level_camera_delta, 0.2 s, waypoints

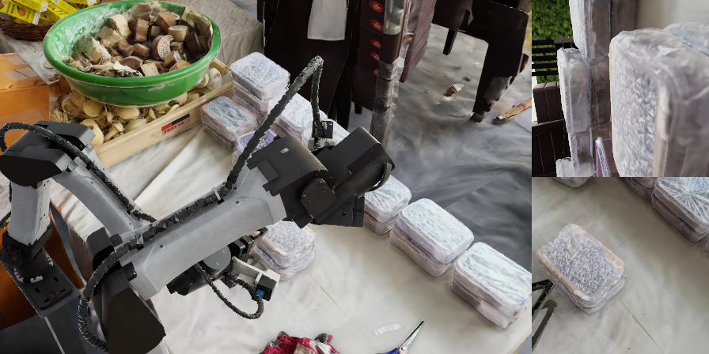R 78 599 588, 7 71 70, 99 0 -10, 93. L -16 812 677, 69 29 66, -22 96 -20, 66. Camera 917, 0 68 73, 100 0 0

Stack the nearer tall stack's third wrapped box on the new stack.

R500500500500500500501 L490490501501498503501
